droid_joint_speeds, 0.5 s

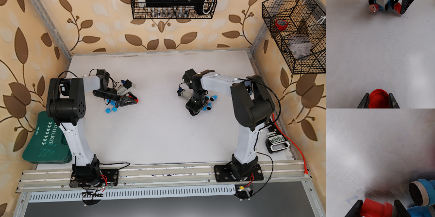R joints 26 110 73 -55 1 -20, 302 -158 20, -1 -1 -100, 73 -69 0, 40. L joints -3 116 71 -40 60 80, 357 145 55, 0 -87 -50, -100 -5 8, 24. Camera -174 10 831, 52 -1 -85, -3 -100 -1

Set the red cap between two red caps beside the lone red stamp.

[0.01, 0.05, -0.08, 0.14, 0.01, 0.53, 0.71, -0.30, -0.16, -0.60, 0.68, -0.05, -0.30, 0.81]
